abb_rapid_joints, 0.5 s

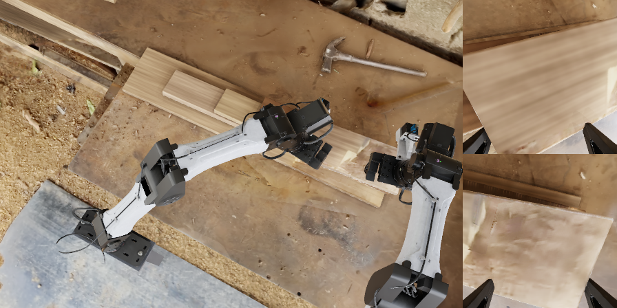R joints 5 121 114 -71 -10 -8, 450 -237 136, 18 19 -97, 27 -95 -14, 95. L joints -38 130 124 -58 4 -30, 422 -36 129, 29 -32 -90, -21 -94 26, 95. Camera 24 -32 1144, 28 15 -95, 47 -88 0
T_ROB_R: MoveAbsJ [5.5,120.9,113.7,-71.4,-9.7,-8.2], vmax, fine, tool0;
T_ROB_R: g_MoveTo 94.6;
T_ROB_L: MoveAbsJ [-38.5,130.1,123.6,-57.9,4.1,-29.7], vmax, fine, tool0;
T_ROB_L: g_MoveTo 94.6;

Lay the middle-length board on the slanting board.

T_ROB_R: MoveAbsJ [6.9,122.2,112.4,-69.3,-18.6,-9.7], vmax, fine, tool0;
T_ROB_L: MoveAbsJ [-38.8,137.1,134.9,-54.2,6.7,-28.2], vmax, fine, tool0;
